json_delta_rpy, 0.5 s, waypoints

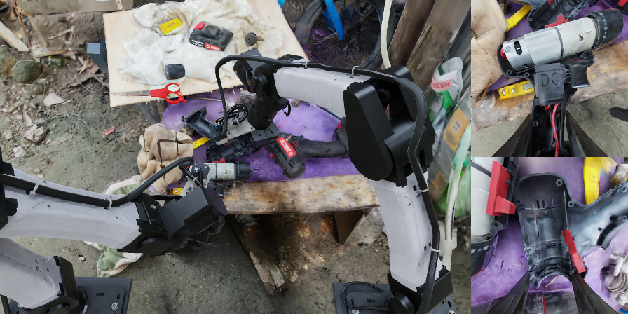R 388 -27 34, 10 23 -97, 89 40 19, 54. L 198 86 23, 60 -15 -78, -27 -96 -3, 43. Camera -117 -5 703, 56 1 -83, 2 -100 0

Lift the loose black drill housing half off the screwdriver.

{"right": {"position": {"x": 1.5, "y": -11.7, "z": -4.3}, "rotation": {"roll": -1.1, "pitch": 1.4, "yaw": 0.0}, "grip": 0.47}, "left": {"position": {"x": -0.4, "y": -1.6, "z": 2.0}, "rotation": {"roll": -0.4, "pitch": 0.0, "yaw": -0.1}, "grip": 0.80}}
